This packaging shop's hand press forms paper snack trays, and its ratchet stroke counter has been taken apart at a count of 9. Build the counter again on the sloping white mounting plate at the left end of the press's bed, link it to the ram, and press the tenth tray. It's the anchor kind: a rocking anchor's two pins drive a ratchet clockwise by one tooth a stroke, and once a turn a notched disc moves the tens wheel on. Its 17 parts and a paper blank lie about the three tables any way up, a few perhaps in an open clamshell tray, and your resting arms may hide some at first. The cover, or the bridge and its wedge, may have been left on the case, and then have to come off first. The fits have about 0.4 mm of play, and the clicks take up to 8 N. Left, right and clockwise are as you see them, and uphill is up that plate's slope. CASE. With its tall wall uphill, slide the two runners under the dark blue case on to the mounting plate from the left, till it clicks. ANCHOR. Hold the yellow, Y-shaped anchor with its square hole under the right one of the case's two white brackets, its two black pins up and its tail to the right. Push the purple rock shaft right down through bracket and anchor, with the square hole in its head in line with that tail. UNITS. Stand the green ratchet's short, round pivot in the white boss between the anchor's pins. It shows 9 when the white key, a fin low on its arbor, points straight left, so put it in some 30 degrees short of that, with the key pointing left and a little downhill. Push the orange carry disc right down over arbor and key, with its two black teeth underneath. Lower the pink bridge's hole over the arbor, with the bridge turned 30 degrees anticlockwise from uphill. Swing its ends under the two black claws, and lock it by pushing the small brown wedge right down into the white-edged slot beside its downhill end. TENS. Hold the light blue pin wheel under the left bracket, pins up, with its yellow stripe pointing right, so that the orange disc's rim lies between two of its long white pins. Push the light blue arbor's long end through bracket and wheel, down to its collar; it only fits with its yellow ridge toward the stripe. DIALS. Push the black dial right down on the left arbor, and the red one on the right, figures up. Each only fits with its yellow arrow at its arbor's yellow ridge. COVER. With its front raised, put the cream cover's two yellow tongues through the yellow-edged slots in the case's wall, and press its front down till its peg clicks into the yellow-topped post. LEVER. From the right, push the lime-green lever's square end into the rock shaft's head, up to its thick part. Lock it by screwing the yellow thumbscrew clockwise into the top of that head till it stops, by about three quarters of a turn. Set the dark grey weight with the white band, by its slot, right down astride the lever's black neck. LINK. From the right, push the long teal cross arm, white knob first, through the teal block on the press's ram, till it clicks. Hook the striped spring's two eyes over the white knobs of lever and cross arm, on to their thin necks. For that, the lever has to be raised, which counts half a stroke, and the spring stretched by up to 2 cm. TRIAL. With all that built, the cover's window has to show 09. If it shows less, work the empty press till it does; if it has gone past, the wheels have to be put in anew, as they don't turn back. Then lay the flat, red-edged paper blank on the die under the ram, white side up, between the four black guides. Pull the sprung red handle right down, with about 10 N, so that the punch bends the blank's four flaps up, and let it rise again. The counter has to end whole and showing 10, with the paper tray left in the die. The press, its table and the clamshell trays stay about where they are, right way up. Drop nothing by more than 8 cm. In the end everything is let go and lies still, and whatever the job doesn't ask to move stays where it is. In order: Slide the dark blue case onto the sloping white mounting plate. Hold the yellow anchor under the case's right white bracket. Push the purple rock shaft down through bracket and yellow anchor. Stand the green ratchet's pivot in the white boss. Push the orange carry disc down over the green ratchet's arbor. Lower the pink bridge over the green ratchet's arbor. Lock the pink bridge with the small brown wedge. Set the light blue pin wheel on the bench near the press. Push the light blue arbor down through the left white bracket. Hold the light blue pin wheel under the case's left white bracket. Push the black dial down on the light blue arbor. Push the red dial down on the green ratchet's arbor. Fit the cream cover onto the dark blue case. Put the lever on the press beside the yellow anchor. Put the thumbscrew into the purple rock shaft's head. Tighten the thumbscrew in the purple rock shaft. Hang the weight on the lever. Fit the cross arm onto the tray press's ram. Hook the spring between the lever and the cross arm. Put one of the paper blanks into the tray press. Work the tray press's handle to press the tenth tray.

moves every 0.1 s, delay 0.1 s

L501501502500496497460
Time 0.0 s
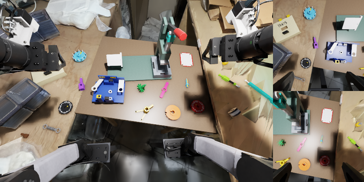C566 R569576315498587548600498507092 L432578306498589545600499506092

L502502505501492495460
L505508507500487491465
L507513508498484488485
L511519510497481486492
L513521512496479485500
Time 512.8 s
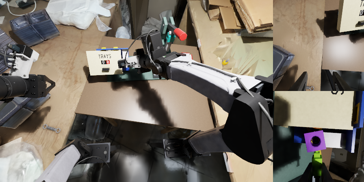C566 R499618344458568561488430570015 L422596298504585553600500492045

R491504498500501498490
R488503498500499499490
R488503498
R488504499
R488504499
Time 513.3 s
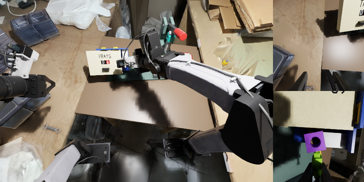C566 R499617343461569561488430571015 L422596298504585553600500492045

R488504499
R488504498
R488504498
R488504498
R488504498
R488504498
R491505497
R494506496499498500490
R497506496498498499490
R500505495498498499490
R500505495498496497490
R500505495498494496490
R500504496499492494490
R500505496499490493490
R500504496499490493490
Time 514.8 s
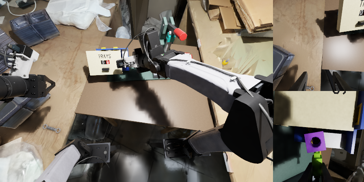C566 R499617344461570560485431570015 L422596298504585553600500492045

R501504497499490493490
R503501500500493493490
R506499503501496494490
R507500502501498495490
R508500502501499496490
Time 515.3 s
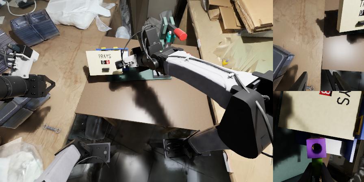C566 R497617343458571557476431569015 L422596298504585553600500492045

R507501502501499496490
R507500502501499496490
R507500502501500496490
R508500502501500497490
R507501501501500497490
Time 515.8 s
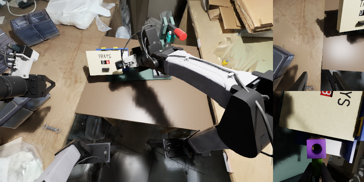C566 R496617343458571556475431568015 L422596298504585553600500492045

R506501501
R506501501
R506501500
R505501500
R503501500
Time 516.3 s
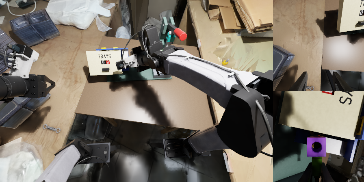C566 R497617344459572556473431567015 L422596298504585553600500492045

R503501499
R502500499
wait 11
R498499500500501501490
R494499501501502502490
R495501500501503502490
R497502500500503501490
R497502501
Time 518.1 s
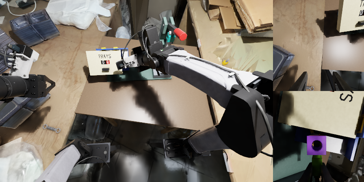C566 R498617344460572557474432568015 L422596298504585553600500492045

R496501502501502501490
R493500501501501502490
R489500499501500503490
R487500498501499503490
R486500498501498503490
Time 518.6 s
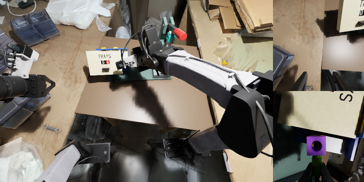C566 R498617344461572557475432568015 L422596298504585553600500492045

R487501498500498503490
R487502497500497502490
R487502497500497502490
R488502497500497502490
R491502499500499502490
R493502500500500501490
R495503501
R495502501
R494503500
R494503500
R494503500
R494503500
R494503500
R494502500
R495502500
R495502501
R496502501
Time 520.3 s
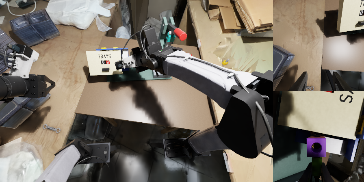C566 R497617344461572558475432569015 L422596298504585553600500492045

R496502501
R497502501
R497502501
R498502502
R499502502
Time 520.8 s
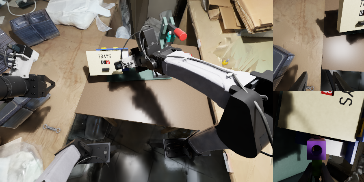C566 R496617343461572558475431568015 L422596298504585553600500492045

R500501501
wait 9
R496500499500499501490
R491498497500498503490
R490499497500498503490
R490498497
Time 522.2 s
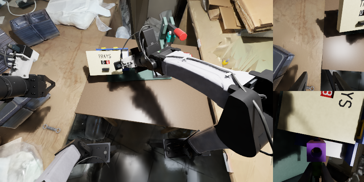C566 R495617343460571557475431568015 L422596298504585553600500492045

R490499495500497502490
R489499493499496502490
R489499493499496502490
R489499494500496501490
R492500495500498501490
R495500496500499500490
R497500498
R500500499500501499490
R501500500
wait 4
R500498502501504502490
R499495505502507505490
R499495505502510509490
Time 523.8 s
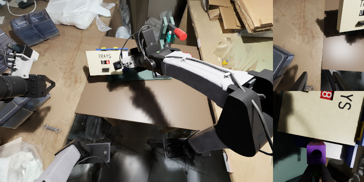C566 R495618343459571557476431569015 L422596298504585553600500492045

R499494505503512512490
R499494505504514514490
R499494505504515515490
R499494505504515515490
R499494505503515515490
